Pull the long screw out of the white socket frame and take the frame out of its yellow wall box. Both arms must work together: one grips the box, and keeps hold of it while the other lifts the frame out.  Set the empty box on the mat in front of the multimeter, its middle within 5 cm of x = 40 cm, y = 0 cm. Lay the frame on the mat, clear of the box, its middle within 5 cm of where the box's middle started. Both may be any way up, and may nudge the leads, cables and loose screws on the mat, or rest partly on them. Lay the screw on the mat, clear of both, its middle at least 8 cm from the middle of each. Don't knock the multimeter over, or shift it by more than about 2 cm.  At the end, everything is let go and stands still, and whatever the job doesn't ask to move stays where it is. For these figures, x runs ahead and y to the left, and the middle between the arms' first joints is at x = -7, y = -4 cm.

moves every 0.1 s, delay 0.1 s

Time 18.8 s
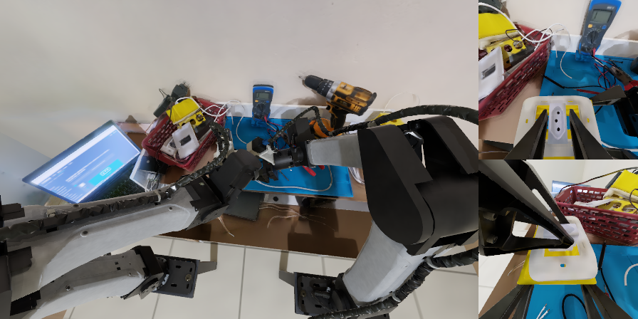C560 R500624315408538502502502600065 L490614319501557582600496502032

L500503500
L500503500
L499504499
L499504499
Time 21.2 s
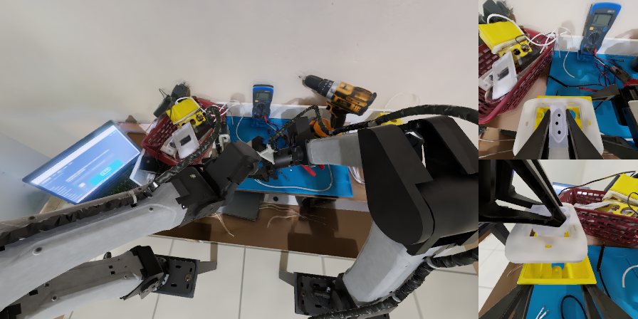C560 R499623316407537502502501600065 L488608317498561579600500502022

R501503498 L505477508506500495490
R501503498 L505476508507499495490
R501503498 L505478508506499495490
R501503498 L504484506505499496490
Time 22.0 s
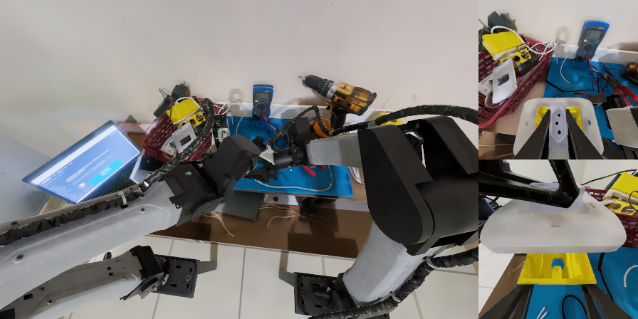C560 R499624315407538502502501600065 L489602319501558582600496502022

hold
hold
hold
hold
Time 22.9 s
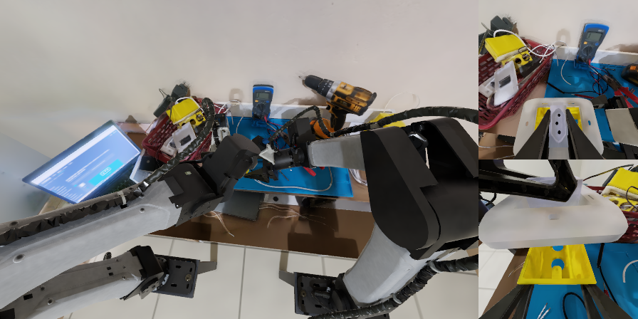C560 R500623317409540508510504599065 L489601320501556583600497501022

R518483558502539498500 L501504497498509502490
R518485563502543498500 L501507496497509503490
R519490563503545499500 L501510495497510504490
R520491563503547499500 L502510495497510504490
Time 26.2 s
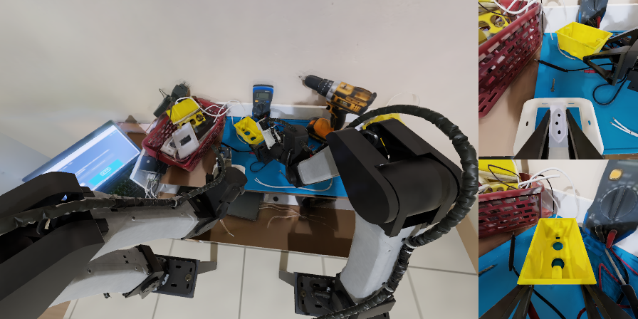C560 R512632347445543572580501560071 L488629316509558581599501489025

R500499501500500500514 L500500500501499500514
L499500501
hold
hold
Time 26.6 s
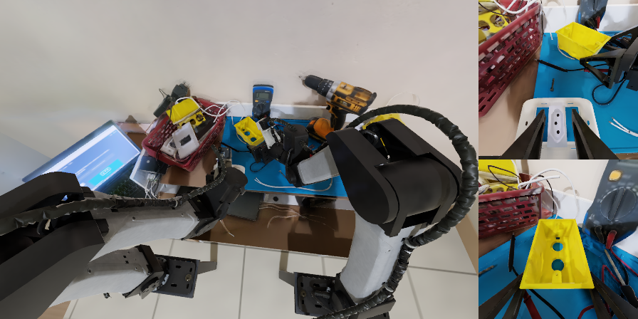C560 R511632347445543572580501560085 L488630316508558581599501489039

R505495494 L499492500
R509489488 L500484498
R517471477 L500470492
R522452468 L500457489
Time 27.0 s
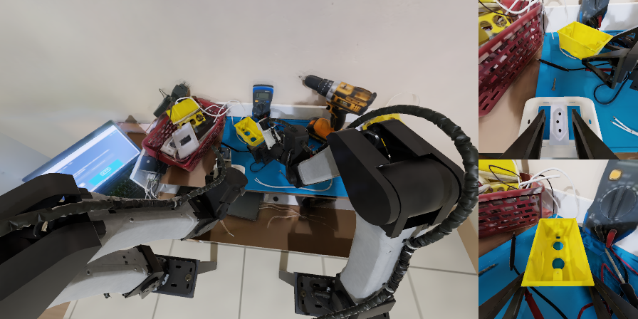C560 R513631344446544571580501560085 L487628315508558581599502489039

R522443471 L499450483
R517448475 L496451477
R508478479497498499500 L492463476497499503500
R504503481493497498500 L489474479496498504500
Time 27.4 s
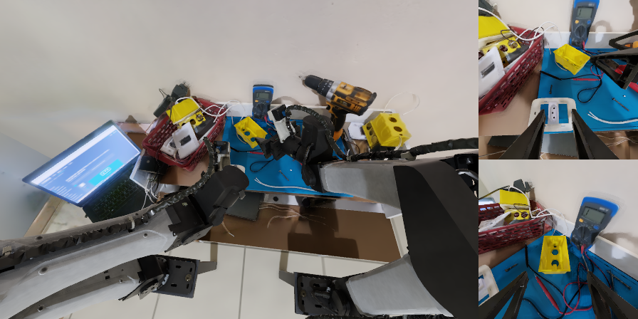C560 R518609340446538575581497559085 L489610309512554583599497487039

R502515485492498498500 L488488487496498505500
R502513487494498499500 L490495492497498505500
R502508490496498500500 L494496496498499503500
R501506491497498500500 L498493499
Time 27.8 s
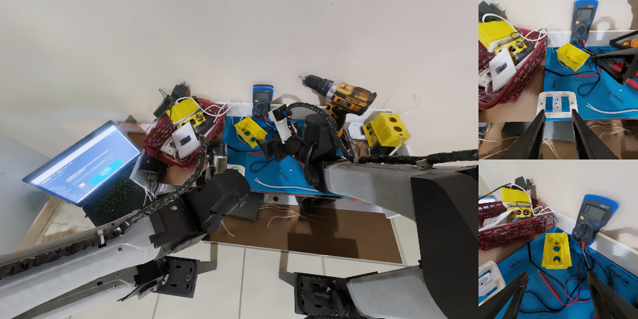C560 R519612338446542573580500560085 L486610306508558581599501489039

R501503493 L500491500
R500499496 L501490501
R500496498 L501490501
R500495500 L501494501
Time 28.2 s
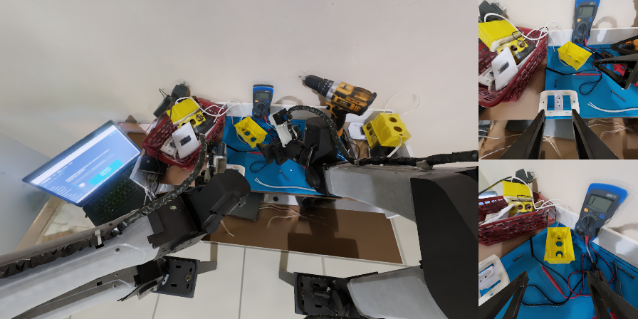C560 R519614336445544571579501561085 L486608306508558581599501489039

R500497500 L500498500
hold
hold
hold
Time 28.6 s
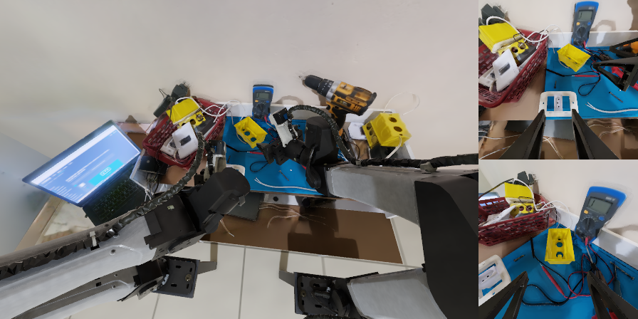C560 R519613336445544571579501561085 L486607306508558581599501489039

hold
hold
hold
hold
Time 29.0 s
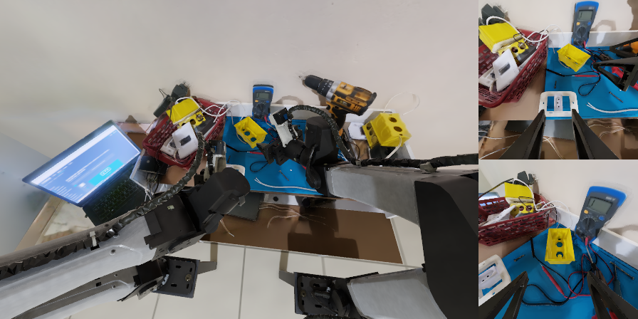C560 R519613336445544571579501561085 L486607306508558581599501489039

hold
hold
hold
hold
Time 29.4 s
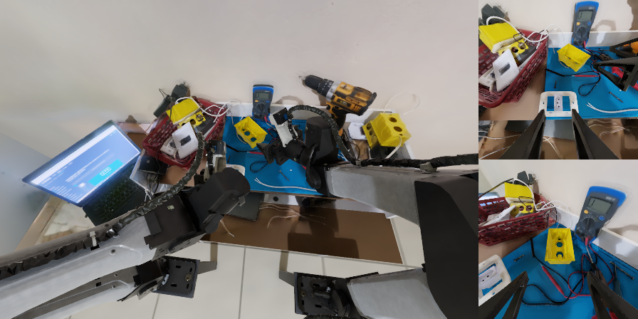C560 R519613336445544571579501561085 L486607306508558581599501489039

hold
hold
hold
hold
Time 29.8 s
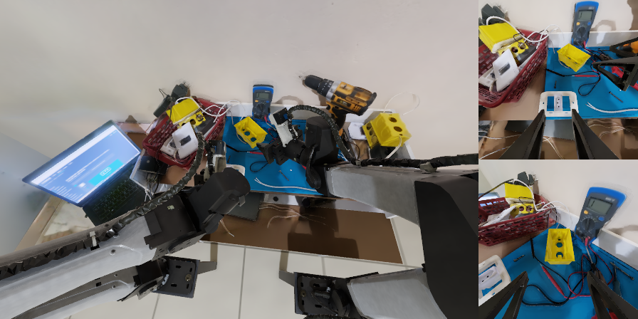C560 R519613336445544571579501561085 L486607306508558581599501489039

done
